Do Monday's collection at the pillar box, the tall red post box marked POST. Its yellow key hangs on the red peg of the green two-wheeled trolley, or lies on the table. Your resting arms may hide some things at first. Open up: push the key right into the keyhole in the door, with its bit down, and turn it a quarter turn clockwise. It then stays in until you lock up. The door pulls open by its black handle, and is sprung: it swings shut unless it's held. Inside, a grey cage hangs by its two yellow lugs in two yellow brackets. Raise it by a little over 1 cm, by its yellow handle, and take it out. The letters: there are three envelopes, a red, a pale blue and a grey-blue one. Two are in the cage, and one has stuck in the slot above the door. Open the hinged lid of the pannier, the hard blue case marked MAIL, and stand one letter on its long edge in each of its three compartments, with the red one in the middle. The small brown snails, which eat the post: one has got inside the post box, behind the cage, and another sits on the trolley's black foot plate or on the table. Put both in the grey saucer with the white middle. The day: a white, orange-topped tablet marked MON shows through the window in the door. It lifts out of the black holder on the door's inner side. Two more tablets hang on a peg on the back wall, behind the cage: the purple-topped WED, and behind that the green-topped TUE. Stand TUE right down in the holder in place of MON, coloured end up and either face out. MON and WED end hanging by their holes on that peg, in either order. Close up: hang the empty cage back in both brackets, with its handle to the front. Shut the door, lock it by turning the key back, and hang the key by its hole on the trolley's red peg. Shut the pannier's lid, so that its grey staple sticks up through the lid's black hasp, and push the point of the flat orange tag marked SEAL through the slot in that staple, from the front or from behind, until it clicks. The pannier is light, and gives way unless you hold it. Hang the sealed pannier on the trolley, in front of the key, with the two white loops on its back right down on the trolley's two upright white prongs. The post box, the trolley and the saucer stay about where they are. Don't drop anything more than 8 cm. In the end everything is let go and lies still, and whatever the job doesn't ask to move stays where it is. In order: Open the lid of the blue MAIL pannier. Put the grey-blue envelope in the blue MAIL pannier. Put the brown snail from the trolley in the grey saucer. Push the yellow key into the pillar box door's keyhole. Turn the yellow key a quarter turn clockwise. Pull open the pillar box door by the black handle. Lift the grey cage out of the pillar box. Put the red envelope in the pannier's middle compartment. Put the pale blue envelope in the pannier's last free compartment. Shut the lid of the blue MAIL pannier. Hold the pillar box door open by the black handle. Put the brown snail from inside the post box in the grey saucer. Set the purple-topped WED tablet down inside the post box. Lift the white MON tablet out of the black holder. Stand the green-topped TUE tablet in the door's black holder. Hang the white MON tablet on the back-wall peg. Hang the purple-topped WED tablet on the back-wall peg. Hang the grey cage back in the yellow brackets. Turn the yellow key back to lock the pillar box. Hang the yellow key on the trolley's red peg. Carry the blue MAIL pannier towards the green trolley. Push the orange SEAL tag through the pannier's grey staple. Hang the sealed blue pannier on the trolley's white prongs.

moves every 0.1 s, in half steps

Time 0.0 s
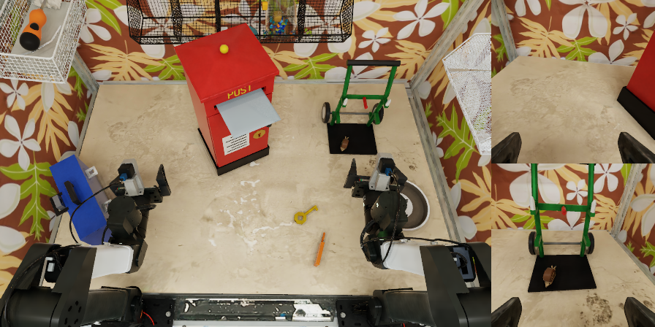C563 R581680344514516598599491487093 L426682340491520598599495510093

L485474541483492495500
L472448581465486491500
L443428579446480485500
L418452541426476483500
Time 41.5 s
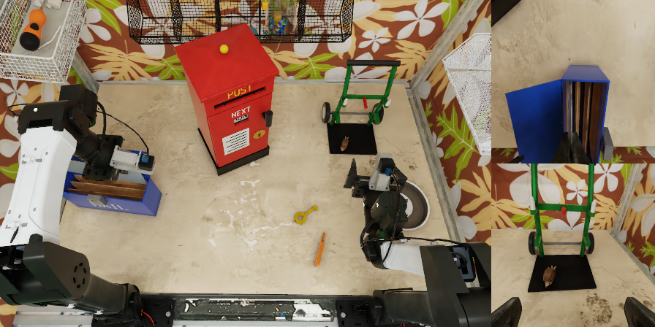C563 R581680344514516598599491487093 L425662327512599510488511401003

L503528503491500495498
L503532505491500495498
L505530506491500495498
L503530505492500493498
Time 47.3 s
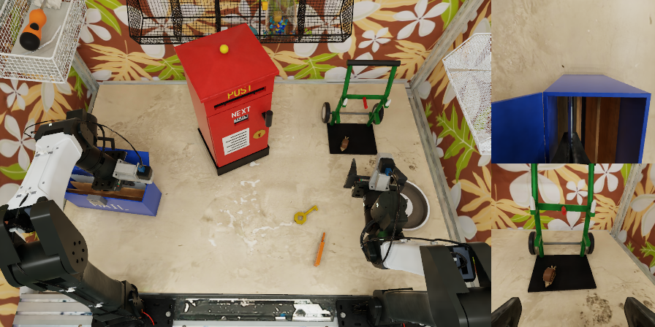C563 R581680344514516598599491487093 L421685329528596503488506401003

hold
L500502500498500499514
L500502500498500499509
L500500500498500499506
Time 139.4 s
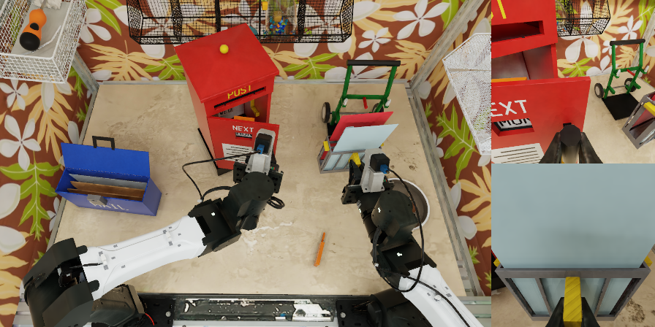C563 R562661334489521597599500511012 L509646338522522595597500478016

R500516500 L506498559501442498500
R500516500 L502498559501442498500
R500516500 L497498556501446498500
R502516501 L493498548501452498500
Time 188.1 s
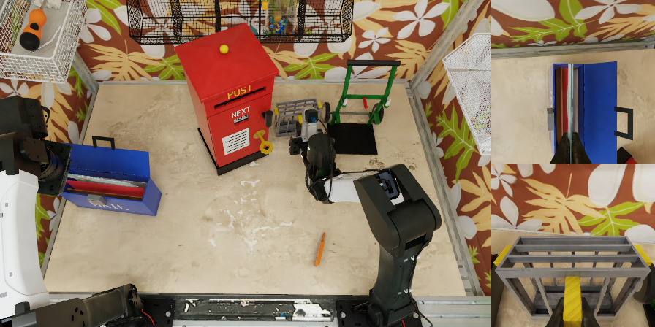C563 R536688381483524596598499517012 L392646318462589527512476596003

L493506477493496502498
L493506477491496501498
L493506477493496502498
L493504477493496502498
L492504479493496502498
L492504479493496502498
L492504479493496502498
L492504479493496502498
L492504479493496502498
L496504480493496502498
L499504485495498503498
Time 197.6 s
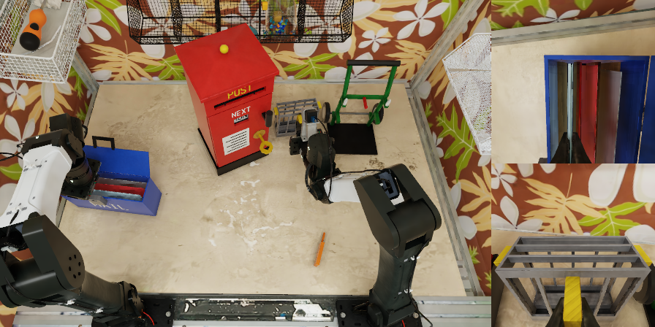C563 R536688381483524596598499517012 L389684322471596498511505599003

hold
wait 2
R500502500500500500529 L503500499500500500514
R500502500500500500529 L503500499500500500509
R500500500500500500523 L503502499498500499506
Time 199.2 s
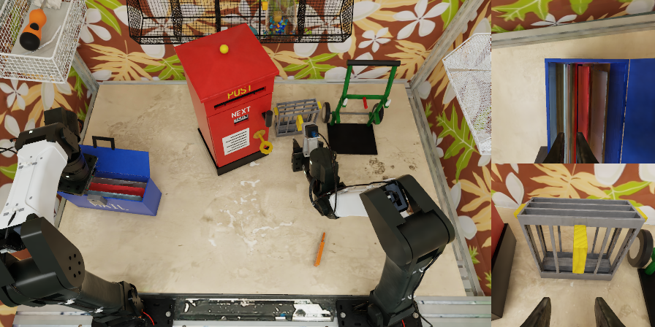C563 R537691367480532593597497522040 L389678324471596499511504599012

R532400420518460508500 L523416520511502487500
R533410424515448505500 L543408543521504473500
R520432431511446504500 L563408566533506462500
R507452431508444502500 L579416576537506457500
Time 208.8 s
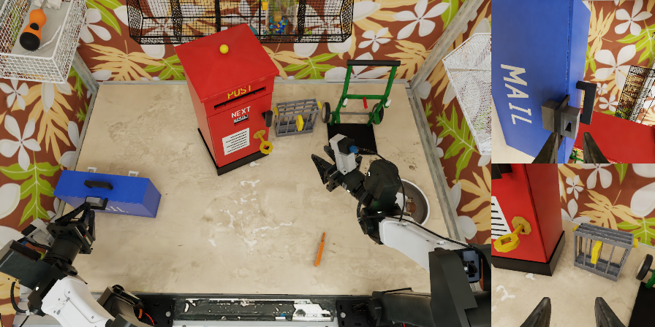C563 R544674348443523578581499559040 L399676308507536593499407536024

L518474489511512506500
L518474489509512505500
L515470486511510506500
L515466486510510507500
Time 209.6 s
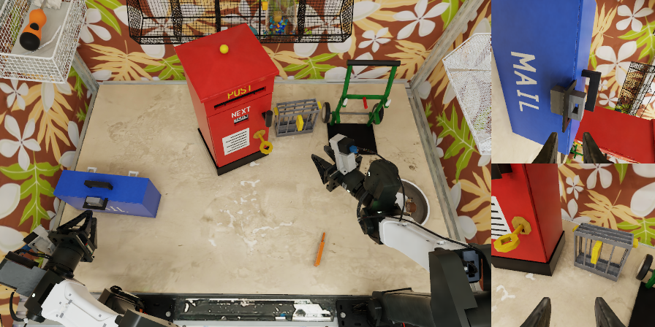C563 R544674348443523578581499559040 L401676304509536593498407537024

L507464504512508508500
L505464504512508508500
L503466503512508508500
L503466503512508508500
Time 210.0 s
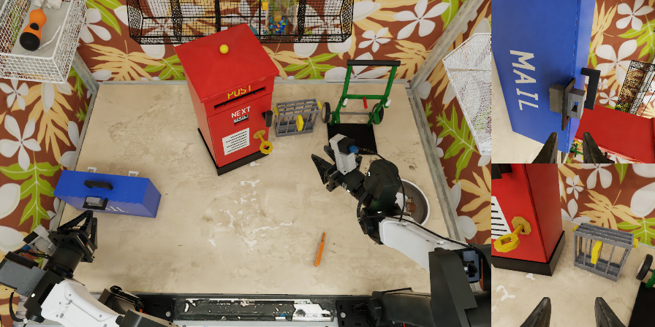C563 R544674348443523578581499559040 L402676304509536593499407536024

L503466505512508508500
L503464505512508508500
L503466505512506508500
L503464505512506508500
L503466505512506508500
L503468505510506507500
L503468505510506507500
L503468505510506507500
L503468505510506507500
L503466505510506507500
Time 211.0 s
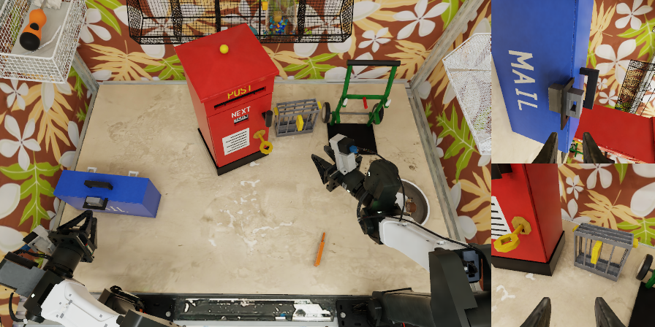C563 R544674348443523578581499559040 L402675304509535593500407536024

L503470505510506507500
L503478503507506504500
L503486503506504502500
L501488503505504504500
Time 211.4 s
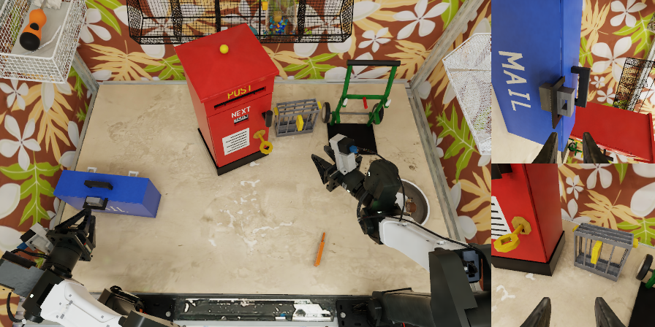C563 R544674348443523578581499559040 L402673305510534594501406534024

L501488503505504504500
L501488503505504504500
L501488503505504504500
L501488503505504504500
L499488502505502504500
L505452506492498525500
L507416511480492544500
L534398519468498561500
L552412521457500562500
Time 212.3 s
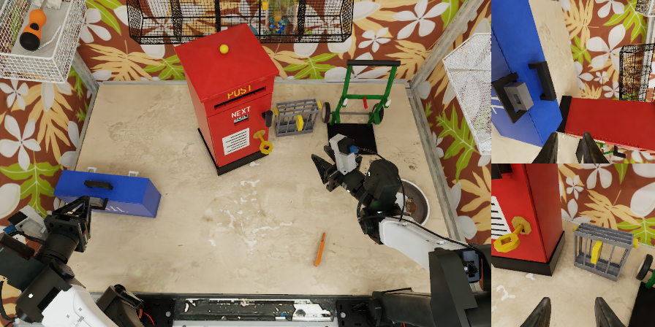C563 R544674348443523578581499559040 L408657308507539592528411536024

L569466528449504553500
L564504535444506549500
L564520550451504554536
L562516562462504561536
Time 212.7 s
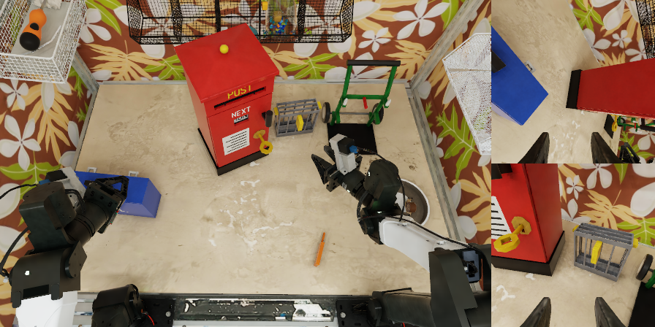C563 R544674348443523578581499559040 L430653316515561578558431543050

L571498567482502563519
L576478570499502563500
L583464570515498559500
L591452571525498554500
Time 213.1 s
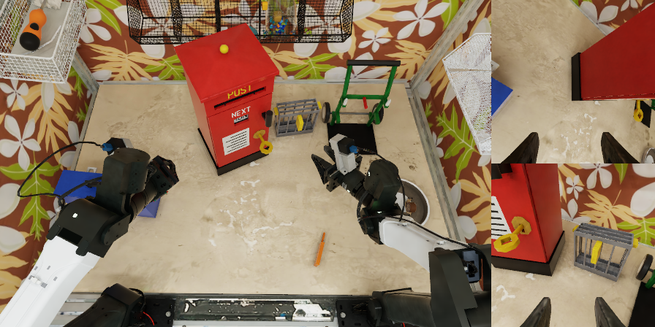C563 R544674348443523578581499559040 L451653325507570571582455536060

L598444567533496548500
L605440565537494541500
L611438561540492538500
L616438556543492535500
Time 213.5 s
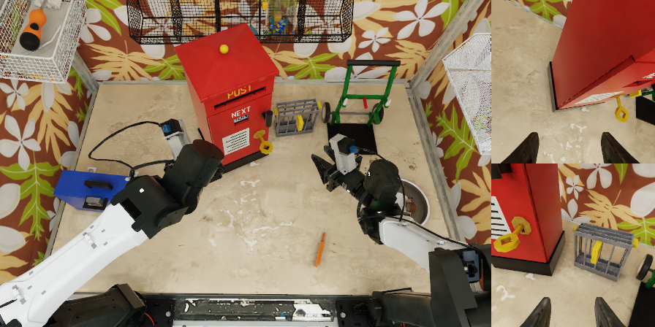C563 R544674348443523578581499559040 L474647333500561579592470524060

L620444553545490535500
L623448550546488534500
L625460550545484535500
L627468549545482537500
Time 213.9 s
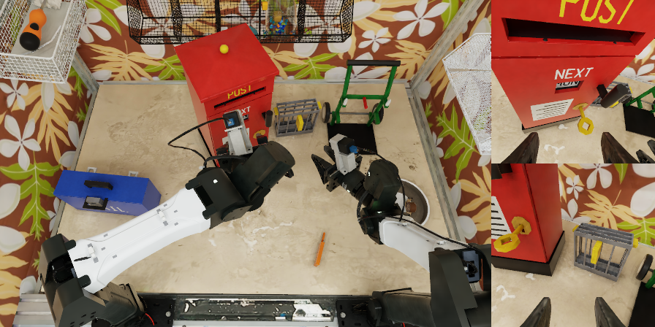C563 R544674348443523578581499559040 L499643340493545589597480518060

L611486548540480538500
L597500546538478539500
L565508540531478535500
L548512534526478531500
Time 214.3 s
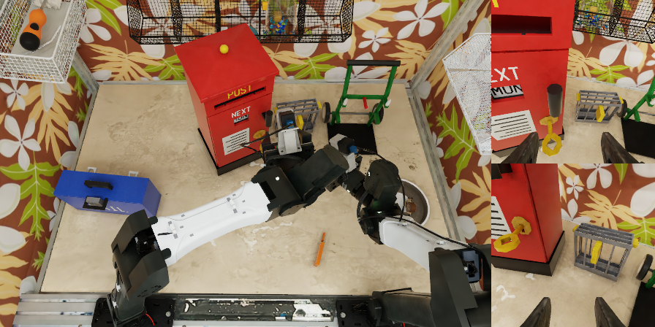C563 R544674348443523578581499559040 L517647348483530594598494520060

L519500521518482523500
L503490509514486515500
L492486499512488510500
L492488499508490507500
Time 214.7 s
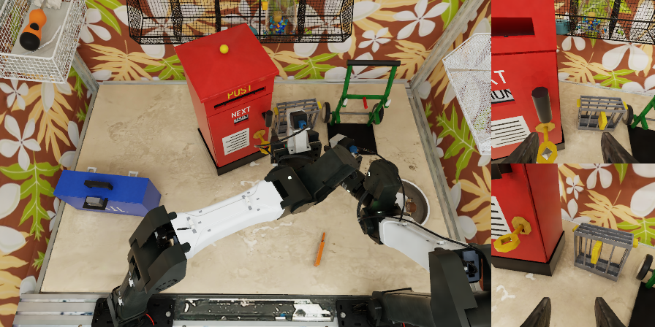C563 R544674348443523578581499559040 L519647350478525594597499523060

L494492498507492504500
L496494499507494504500
L494498498506494506500
L494500498506494506500
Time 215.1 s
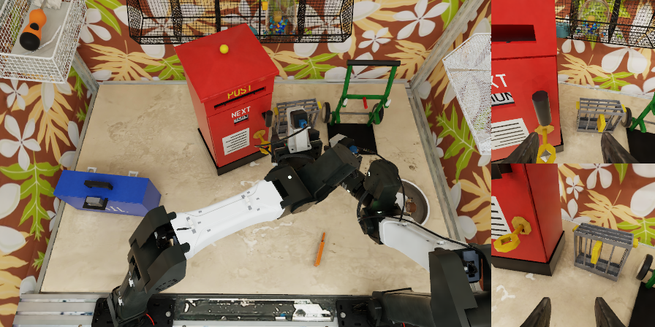C563 R544674348443523578581499559040 L520646350478524595597497523060

L493502496504492508500
L493504496504492508500
L491504495504492508500
L493504496504494508500
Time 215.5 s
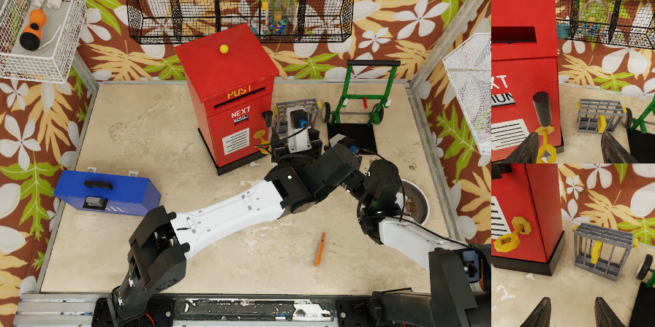C563 R544674348443523578581499559040 L519646350477524595597498524060

L495504496504494508500
L495504496504494508500
L493504496504494508500
L495504496504494508500
L495504496504494508500
L493504496502494507500
L493504496504494508500
L493504496504494508500
L495504496505494506500
L493504496503494505500
L493506496502494507500
L493506496502494507500
L493504496504494508500
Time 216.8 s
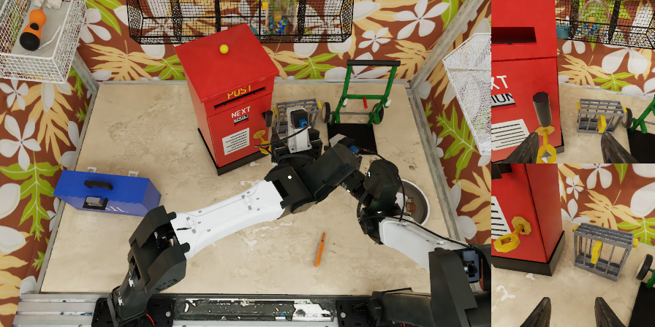C563 R544674348443523578581499559040 L519646350477524595597498524060

L478504510504490508500
L466506523502486507500
L464506522503486505500
L460506525502484507500
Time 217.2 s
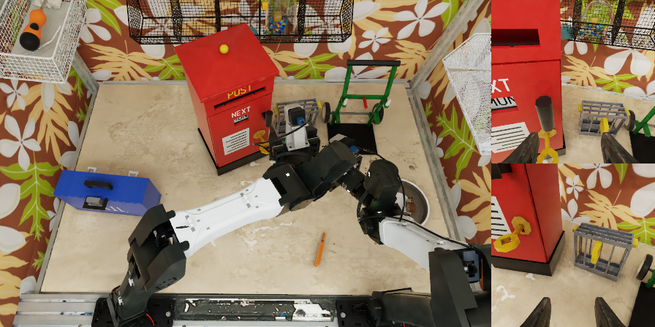C563 R544674348443523578581499559040 L518645352476523594597498526060

L460506525502484507500
L463506524502486507500
L471506518503488505500
L474506515505488506500
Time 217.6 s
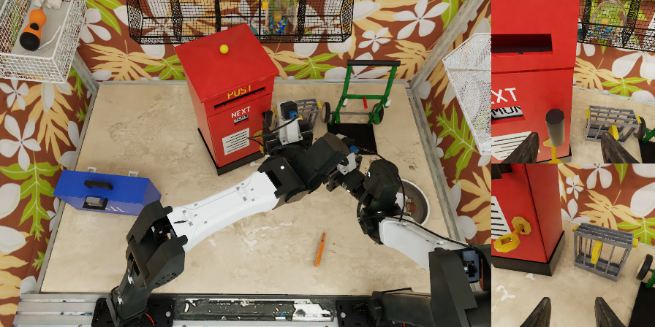C563 R544674348443523578581499559040 L514646355472524593596498529060

L477506514503488505500
L474506515503488505500
L472506516502488507500
L471506518502488507500
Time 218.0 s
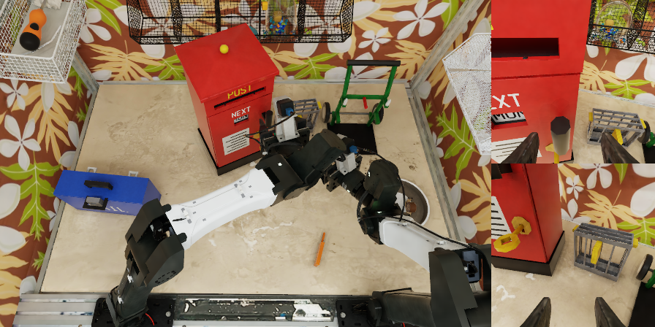C563 R544674348443523578581499559040 L512646357470524593595498531060

L474506515502488507500
L480506510502490507500
L486506506502492507500
L488506505502492507500
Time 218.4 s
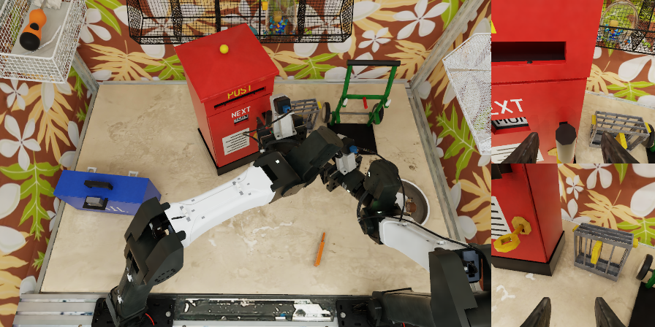C563 R544674348443523578581499559040 L510646358469523592595498532060

L488506505502492507500
L488506505503492505500
L488506505502492507500
L488506505502492507500
L488506505502492507500
L488506505502492507500
L488506505502492507500
L488506505502492507500
L491506503502494507500
L493506502503494505500
L496502501
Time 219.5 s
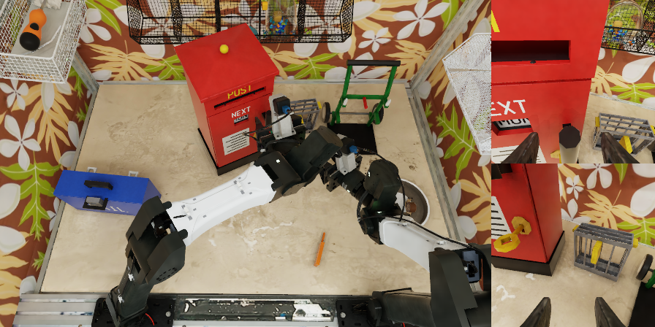C563 R544674348443523578581499559040 L509646358466522592594500535060

hold
hold
hold
hold
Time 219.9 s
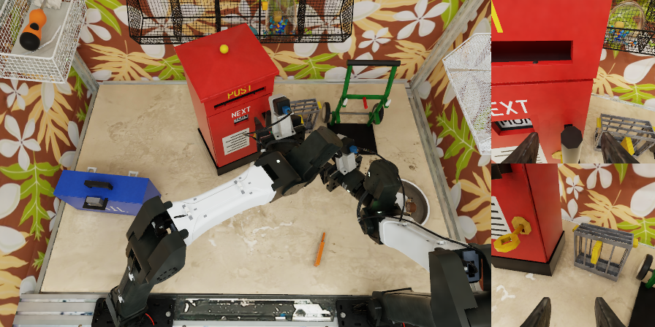C563 R544674348443523578581499559040 L509646358465521591594500535060

hold
hold
hold
L500502500500502500495
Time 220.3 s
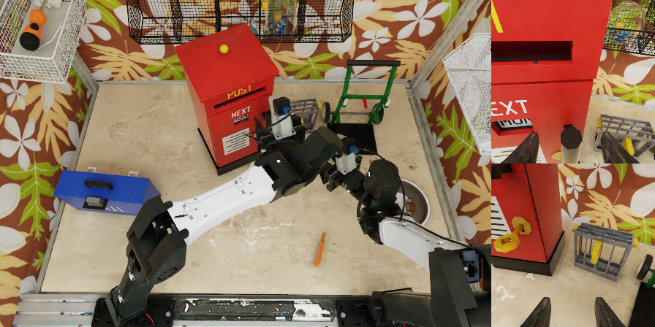C563 R544674348443523578581499559040 L509646358465521591593500536059

L500502500500502500495
L500504500497502501490
L499504497497500501490
L499504497497500501490
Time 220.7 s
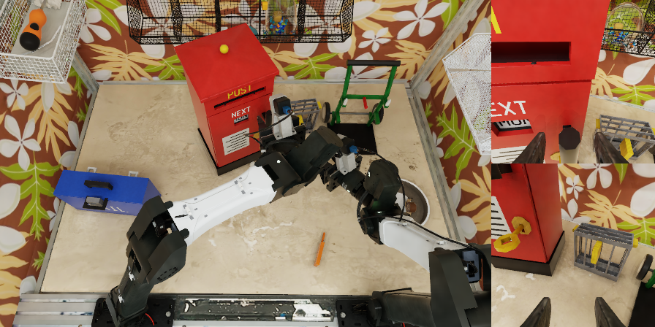C563 R544674348443523578581499559040 L509646358465521591594500535046

L499504497497500501490
L498502499498500499490
L498500499498500499490
L498500499498500499490
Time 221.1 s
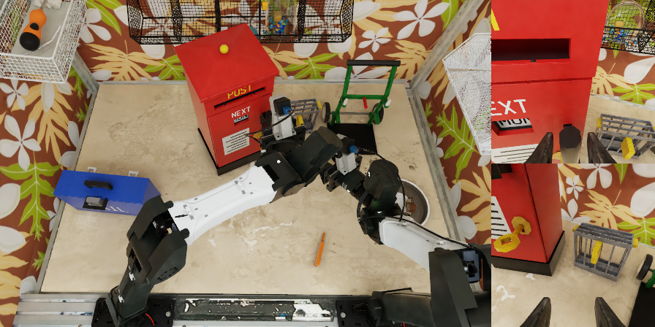C563 R544674348443523578581499559040 L509646358465521591593501535031

L498500499500500500490
L500498500500500500490
L500498500501500498490
L500500500501500498490
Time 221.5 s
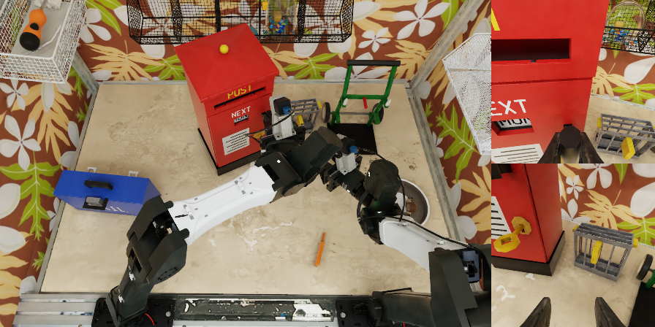C563 R544674348443523578581499559040 L509646358465521591593501536017

L500500500501500498491
L500500500501500498492
L500500500500502500495
L500500500500500500495
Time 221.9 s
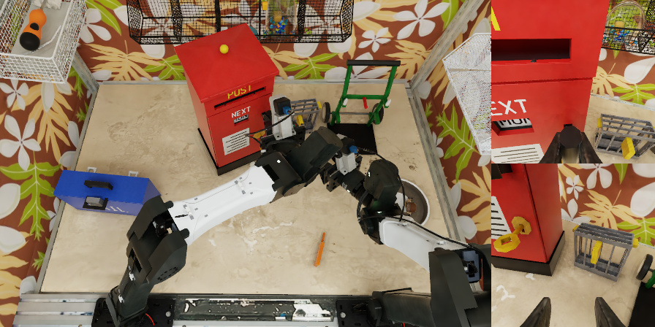C563 R544674348443523578581499559040 L509646358465521591593500536016

L500500500500500500505
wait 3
L505500477500518500500
L512502456500536500500
L513502439497552501500
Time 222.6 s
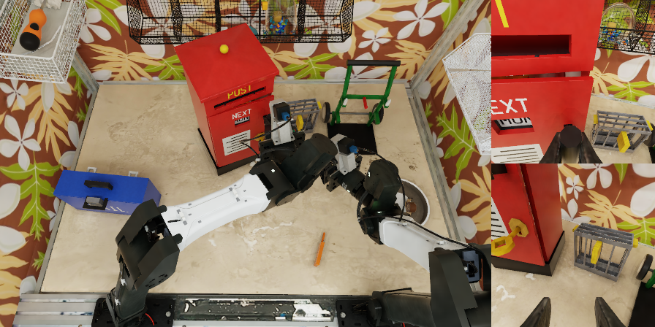C563 R544674348443523578581499559040 L510646354474520594596500527016

L512500437497556501500
L507502439497556501500
L503502438497558501500
L499502437499558502500
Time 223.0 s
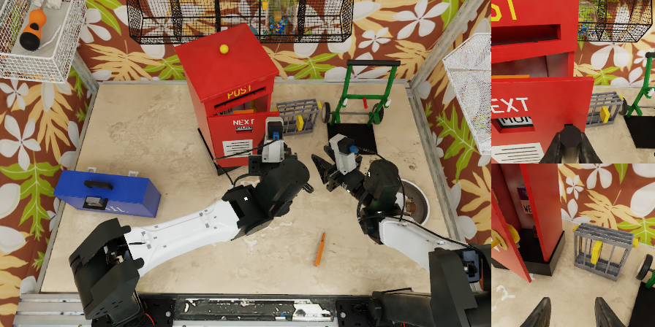C563 R544674348443523578581499559040 L510646344501520598600500499016

L495502437499560504500
L488502439499560504500
L483502442499558504500
L478502443499560504500
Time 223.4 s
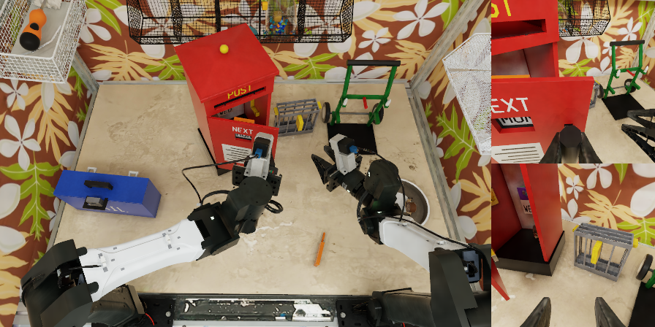C563 R544674348443523578581499559040 L508646335528520594596500471016

L476502444499560504500
L470502444499560502500
L467502445499560502500
L463502446499562502500
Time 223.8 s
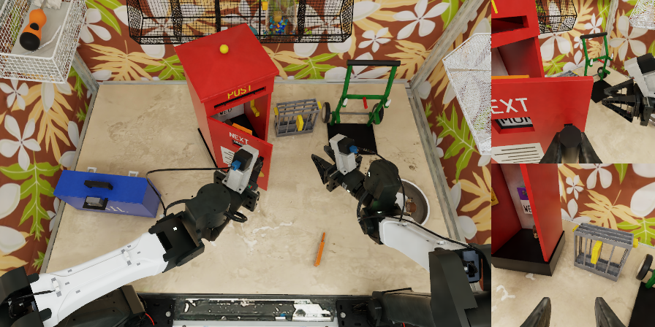C563 R544674348443523578581499559040 L503646326554521582583500445016

L459502449499562502500
L454502452501560503500
L450502453501560503500
L444502457501558503500
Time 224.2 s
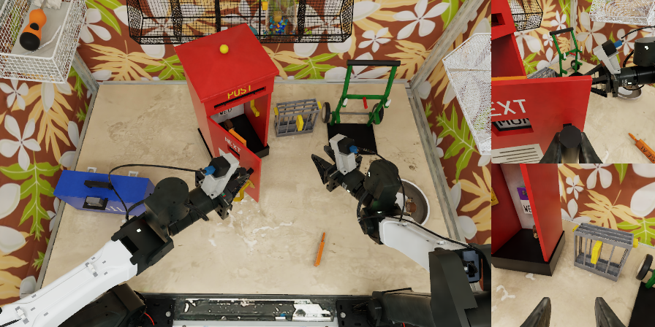C563 R544674348443523578581499559040 L496646320576522561563500422016

L444502459501558503500
L440502464502556501500
L437502467502556501500
L435502473502554501500
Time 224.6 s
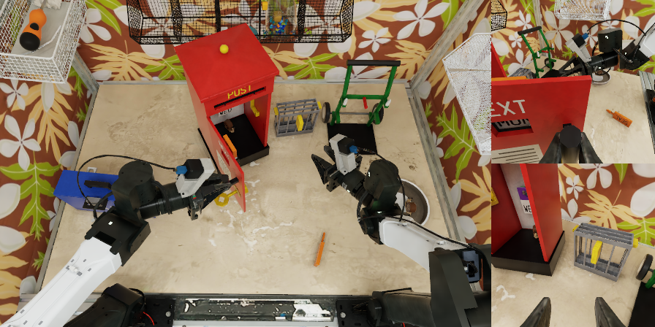C563 R544674348443523578581499559040 L487646315591521536537500407016

L434502477499554502500
L455500484500538500500
L474500490500520500500
L489500494502506501500
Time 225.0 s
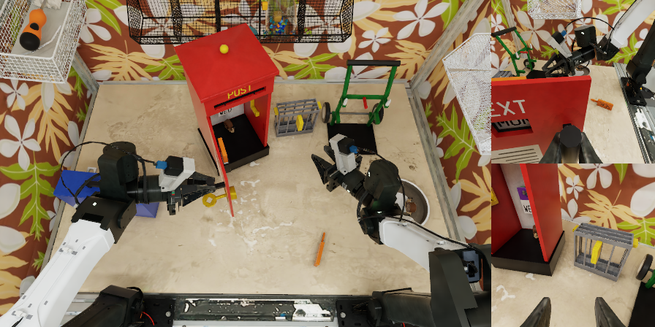C563 R544674348443523578581499559040 L481646313596521518519500402016

L493500496
L495500496
L495500496
L495500496
L495500496
L495500496
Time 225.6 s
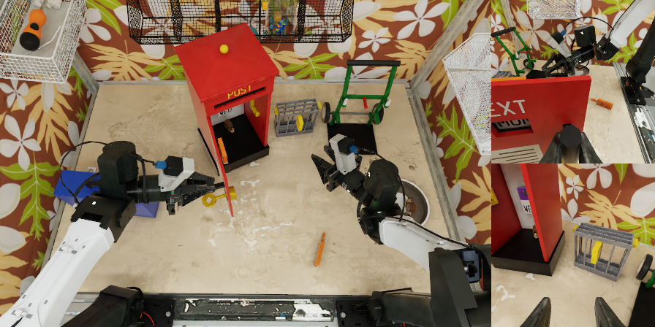C563 R544674348443523578581499559040 L481646313596521518518500402016

L495500496
L495500496
L497500497
hold
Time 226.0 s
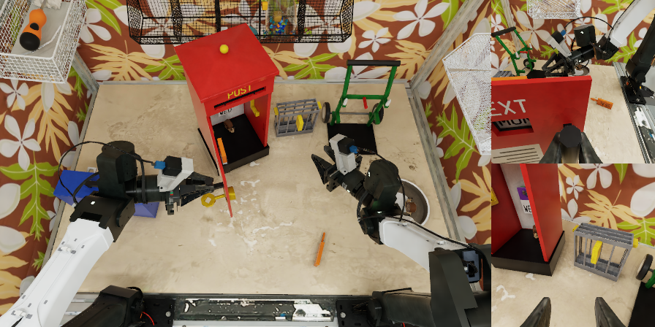C563 R544674348443523578581499559040 L480646313596521518518500402016

hold
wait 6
R449510503496506499500
R396520505492510498500
R356528504490514497500
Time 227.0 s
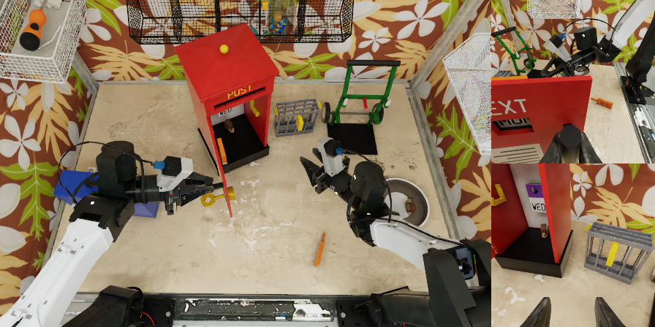C563 R532676346441526576579500561040 L480646313596521518518500402016

R357528515490524497500
R373524523494534498510
R379522522496540499510
R394526531496540499506
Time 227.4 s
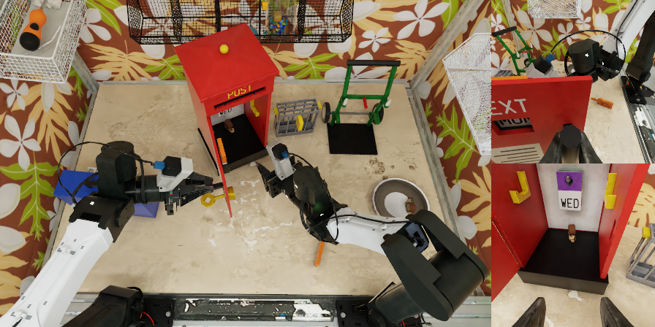C563 R506681345446530579582499557050 L480646313596522518519500402016

R408530540496538499500
R434534567498530499500
R454536586498524499500
R477530566498516499500
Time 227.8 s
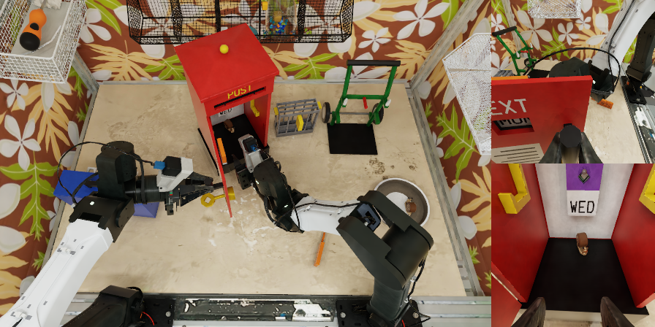C563 R492685354455531584588499548050 L480646313596522518519500402016

R493518536498510499500
R506510514498506499500
R505506510
R505506510
R503506509
R503506509
R501506509
R501506509
R501506509
R501506509
R501506509
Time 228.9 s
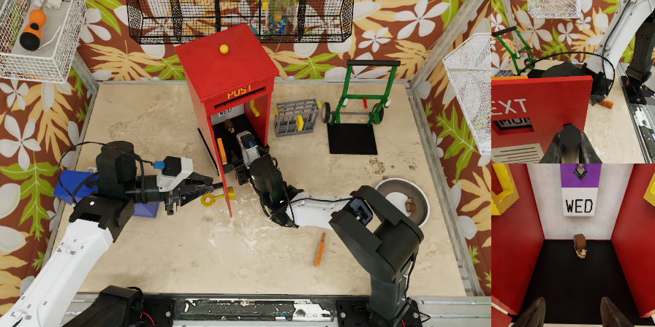C563 R492686356457531585589499546050 L480646313596522518519500402016

R502506507
R503506505
R503506503
R501504503
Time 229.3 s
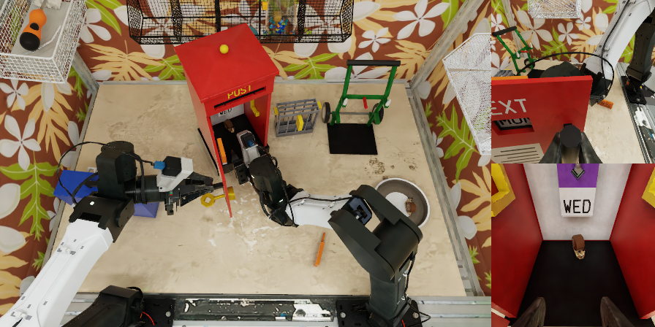C563 R492686357458531585589499545050 L480646313596522518519500402016

R501504503
R501504503
R501504503
R500504500
R500504500
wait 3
R493508527502496501500 L500500500
R487514555504492501500 L500498500
R479516573504488501500
R474514574506482500500
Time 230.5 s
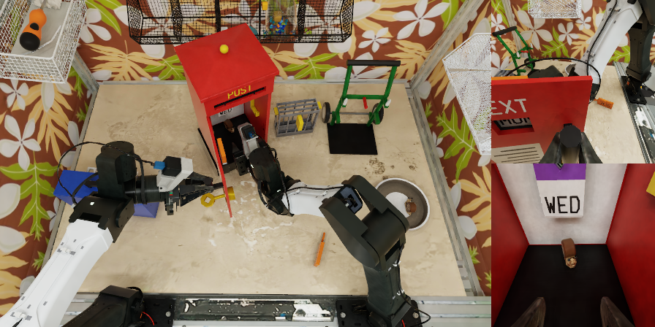C563 R492690367458531585590500544050 L480646313596522518519500402016

R465506564508478501500
R460504552508478501500
R464504533506480500500
R467506523504484499500
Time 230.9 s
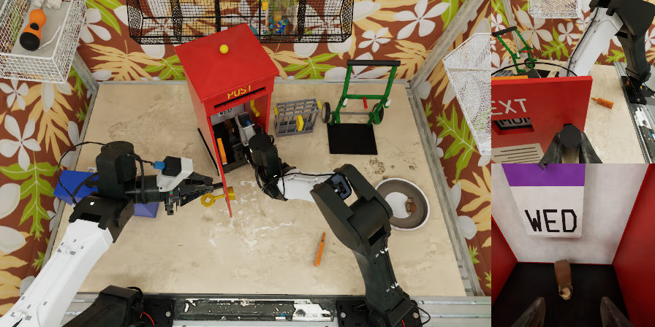C563 R488691376453529584587500549050 L480646313596522518519500402016

R471506520503488499500
R472506521503490499500
R482508511501492496500
R487510508499492496500
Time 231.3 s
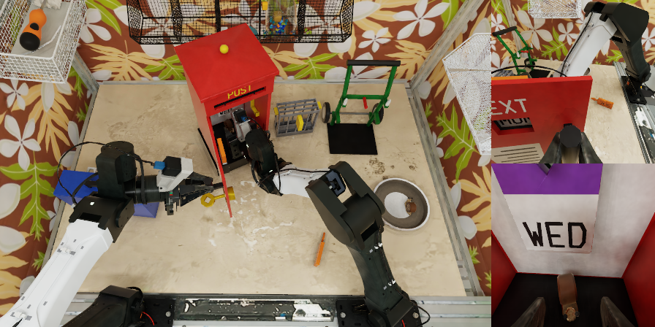C563 R485692380451527583586500551050 L480646313596522518519500402016

R487510508499494496500
R484510512501494496500
R486512512501494496500
R486514510499494496500
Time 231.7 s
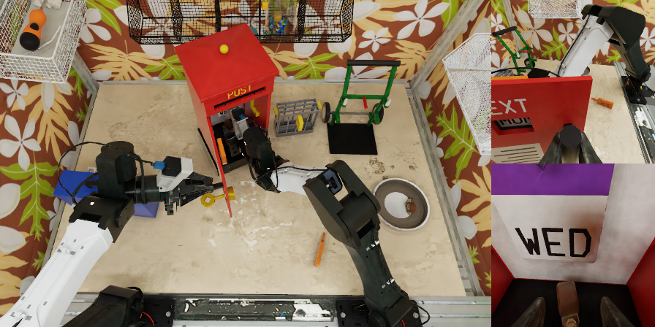C563 R483693382451527583586500551050 L480646313596522518519500402016

R489512509499494496500
R490506505499494496500
R492504499501494496500
R492506498501494496500
